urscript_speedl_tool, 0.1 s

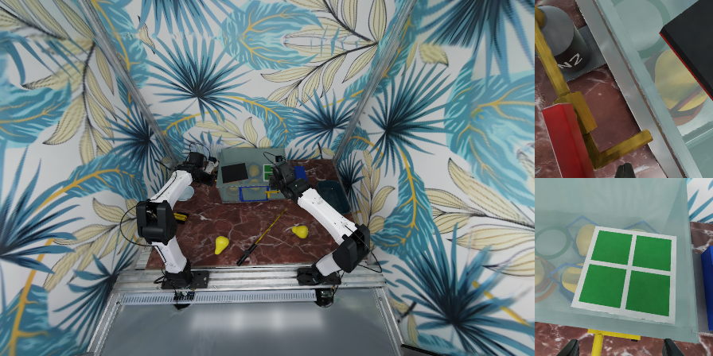R 68 654 499, -13 65 75, 99 0 17, 56. L -280 770 561, 22 87 44, 92 -4 -39, 0. Camera 923, 2 80 60, 100 -3 0

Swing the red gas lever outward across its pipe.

speedl(in_tool([0.000, 0.000, 0.000, 0.00, 0.00, 0.00]), a=5) # right
rq_move(106) # right
speedl(in_tool([0.032, -0.129, -0.002, 0.02, 0.00, -0.03]), a=5) # left
rq_move(255) # left
